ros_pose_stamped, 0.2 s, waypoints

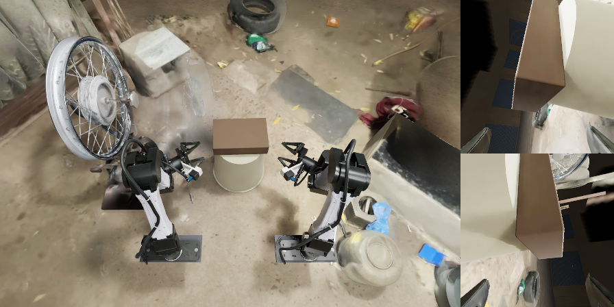R 381 -186 318, 57 82 -8, 21 -5 98, 91. L 383 166 320, 54 -84 -8, -25 -7 -97, 91. Camera -98 26 1213, 47 1 -88, 0 -100 -1
right_pose: {position: {x: 0.3812, y: -0.1863, z: 0.3182}, orientation: {x: 0.286, y: 0.677, z: 0.664, w: 0.137}}
right_gripper: {position: 0.0908}
left_pose: {position: {x: 0.3831, y: 0.1660, z: 0.3197}, orientation: {x: -0.293, y: 0.673, z: -0.670, w: 0.108}}
left_gripper: {position: 0.0910}

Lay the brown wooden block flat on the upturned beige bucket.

right_pose: {position: {x: 0.3884, y: -0.1872, z: 0.3376}, orientation: {x: 0.231, y: 0.686, z: 0.672, w: 0.157}}
right_gripper: {position: 0.0916}
left_pose: {position: {x: 0.3876, y: 0.1717, z: 0.3372}, orientation: {x: -0.230, y: 0.689, z: -0.669, w: 0.161}}
left_gripper: {position: 0.0913}
